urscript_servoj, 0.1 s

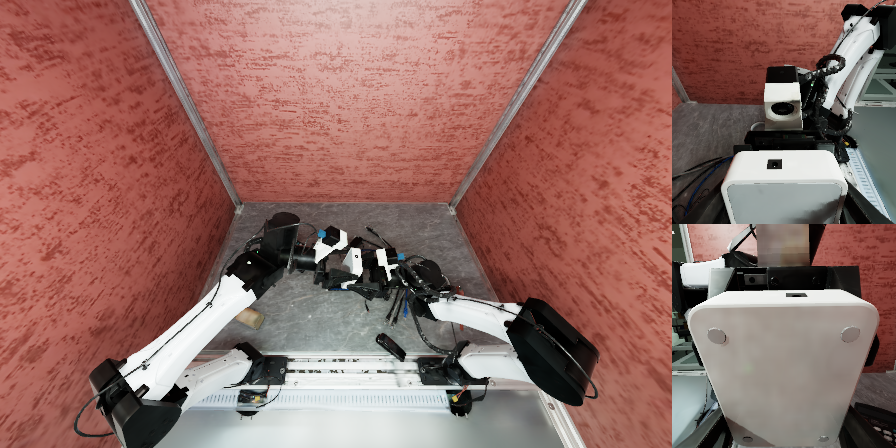R joints 38 81 29 71 -50 17, 193 15 293, -1 98 19, 100 1 -4, 69. L joints -33 66 62 -19 54 18, 194 17 345, 0 -97 -23, -100 -1 3, 69. Camera -54 59 800, 64 -1 -77, 0 -100 1
servoj([0.6681, 1.4173, 0.5114, 1.2368, -0.8761, 0.3007]) # right
rq_move(64) # right
servoj([-0.5678, 1.1543, 1.0769, -0.3390, 0.9512, 0.3223]) # left
rq_move(64) # left

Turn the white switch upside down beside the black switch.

servoj([0.6699, 1.3805, 0.5492, 1.1356, -0.8674, 0.2509]) # right
rq_move(106) # right
servoj([-0.5633, 1.1421, 1.0431, -0.2542, 0.9730, 0.2824]) # left
rq_move(107) # left
